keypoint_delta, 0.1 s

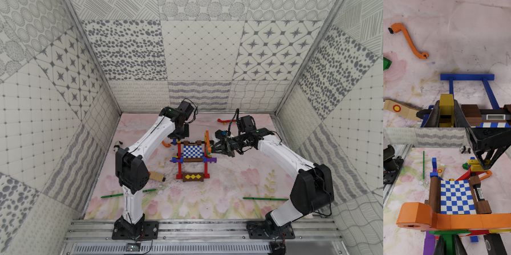R 106 671 416, -86 51 0, -2 -2 100, 14. L -63 687 511, -2 94 34, 100 1 3, 16. Camera 881, 0 77 64, 100 0 0

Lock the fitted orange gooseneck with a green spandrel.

R500500511500500513500500486 L503500499484500499517500500
